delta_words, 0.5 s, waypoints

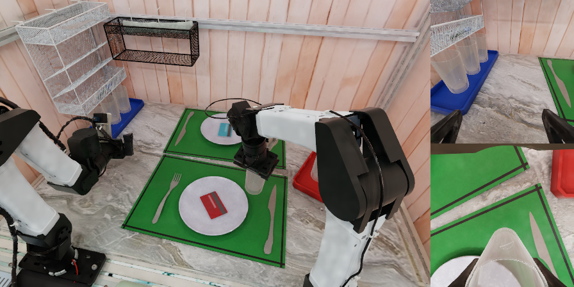R 122 539 483, 18 94 27, 81 1 -59, 60. L -328 518 618, 3 21 98, 100 -1 -3, 92. Camera 627, 0 67 75, 100 0 0

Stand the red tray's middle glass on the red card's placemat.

R right 3 near 1 tipright 1 open 32 L left 4 up 2 away 2 tipnear 1 cw 1 close 40
